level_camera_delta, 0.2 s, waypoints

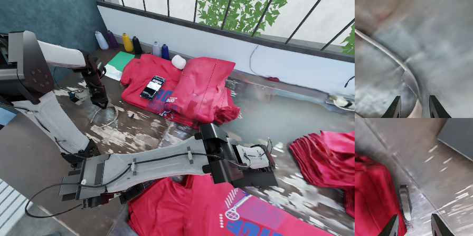R -145 508 8, 3 100 -4, -50 5 87, 41. L -389 542 378, -14 97 -18, -42 10 90, 36. Camera 563, 1 87 49, 100 -1 0

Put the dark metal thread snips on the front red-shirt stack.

R514521505500494498501 L500500500500500500499
